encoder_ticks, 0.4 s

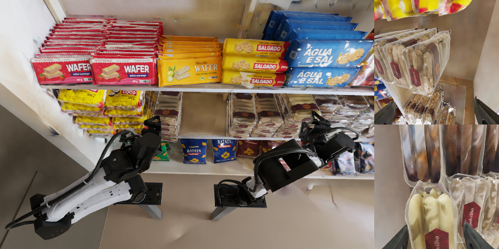R joints -67 81 38 32 -60 83, 276 -495 237, 99 -10 -8, -8 3 -100, 63. L joints -56 28 35 -35 -45 -110, 206 137 245, 93 -12 -33, 33 -5 94, 91. Camera -173 23 852, 55 0 -84, 2 -100 2
1291,2975,2484,2417,1362,2987,63,1409,2368,2447,1646,1541,800,91

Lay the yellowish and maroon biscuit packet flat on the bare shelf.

1297,2957,2488,2413,1361,2998,41,1409,2368,2447,1646,1541,800,91
